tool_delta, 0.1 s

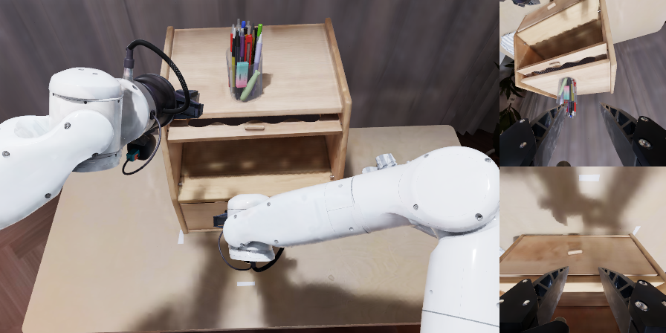R -23 808 448, -1 84 54, -100 0 -3, 49. L -133 475 500, 22 59 78, -96 -1 28, 49. Camera 983, -2 81 58, 100 3 0

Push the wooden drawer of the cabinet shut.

R506501500500501499501 L500500500500500500501
